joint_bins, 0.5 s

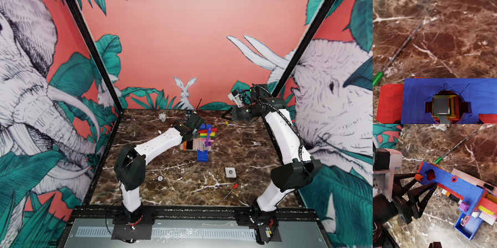R joints 9 99 112 -69 -41 4, 377 -132 329, 32 71 -62, 42 -70 -58, 0. L joints -43 105 89 -37 -28 -32, 402 39 187, 70 -2 -71, -3 -100 0, 61. Camera -129 56 874, 64 -1 -77, 1 -100 1

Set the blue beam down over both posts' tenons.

128 128 128 128 128 128 0 128 128 127 129 128 129 198
